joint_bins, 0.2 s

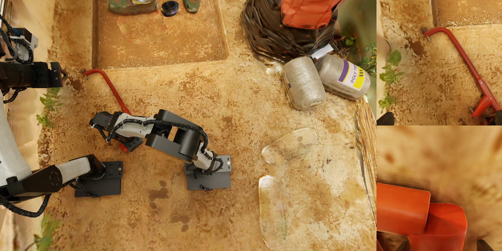R joints 67 110 68 -45 -6 118, 117 97 16, -8 10 -99, -77 -64 0, 61. L joints 13 77 98 -83 7 12, 279 273 312, 48 -1 -88, -2 -100 0, 94. Camera -36 -118 853, 25 -4 -97, -6 -100 3

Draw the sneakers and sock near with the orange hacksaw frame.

128 128 128 128 128 128 163 128 128 128 128 128 128 255
